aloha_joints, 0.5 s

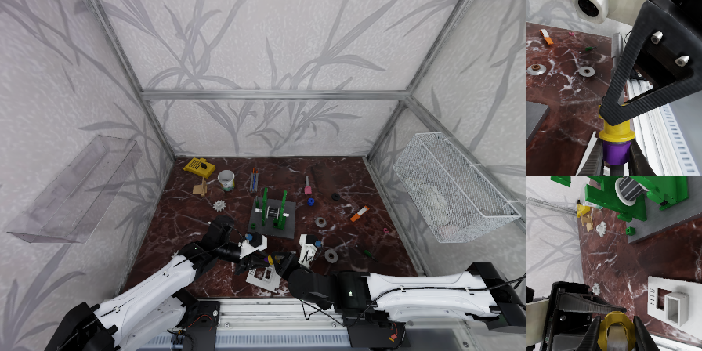R joints 84 68 41 -14 35 98, 130 12 177, 63 56 -54, -18 -57 -80, 29. L joints -34 60 25 -7 56 24, 128 49 156, -12 -92 -38, -98 4 20, 21. Camera -51 61 800, 64 -1 -77, -1 -100 0
[-0.586, 1.039, 0.444, -0.128, 0.973, 0.412, 0.23, 1.469, 1.189, 0.717, -0.243, 0.602, 1.719, 0.31]

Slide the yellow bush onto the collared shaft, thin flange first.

[-0.584, 1.041, 0.445, -0.133, 0.978, 0.415, 0.12, 1.480, 1.235, 0.722, -0.208, 0.623, 1.726, 0.20]
